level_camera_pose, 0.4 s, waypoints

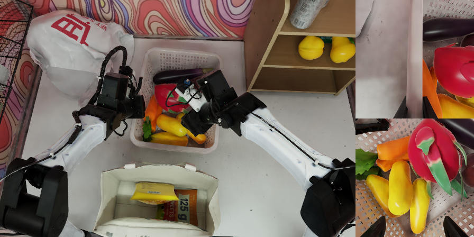R 48 776 338, -42 86 30, 68 8 73, 66. L -116 813 398, 29 79 54, 96 -27 -12, 15. Camera 905, 1 92 39, 100 -1 0
R512694335458586530568508573066 L471703349529579554596473488015

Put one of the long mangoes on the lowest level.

R509696331458588521564513576066 L471703349529579554596473488009
